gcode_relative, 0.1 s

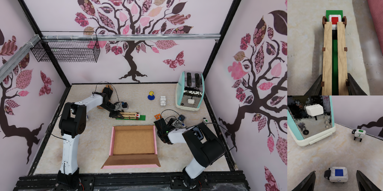R 309 -312 67, 61 -71 -35, -76 -65 -1, 69. L 415 75 28, -5 -64 -76, -100 7 0, 39. Camera -143 -54 879, 65 -2 -76, -3 -100 0

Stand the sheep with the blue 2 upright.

T1 G91 G1 X-1.7 Y-0.9 Z1.5 A0.1 B0.8 C4.0 S70.0
T2 G91 G1 X0.0 Y0.0 Z0.0 A0.0 B0.0 C0.0 S20.0
